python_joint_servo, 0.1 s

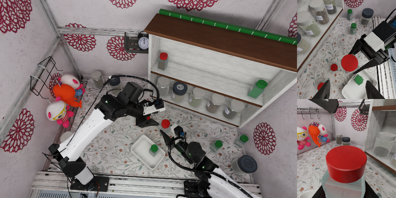R joints 45 45 23 17 5 2, 234 -84 249, 76 65 -8, 65 -76 -1, 47. L joints -41 97 114 -66 31 32, 241 -29 349, 8 -75 -65, -100 -8 -3, 57. Camera -91 -3 982, 57 2 -82, 5 -100 1
right.servo_j([0.789, 0.788, 0.395, 0.299, 0.080, 0.034])
right.gripper.move(0.047)
left.servo_j([-0.715, 1.686, 1.984, -1.158, 0.541, 0.560])
left.gripper.move(0.057)

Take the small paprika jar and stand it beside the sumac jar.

right.servo_j([0.780, 0.717, 0.448, 0.167, 0.244, 0.049])
right.gripper.move(0.028)
left.servo_j([-0.656, 1.546, 1.776, -1.144, 0.555, 0.589])
left.gripper.move(0.058)
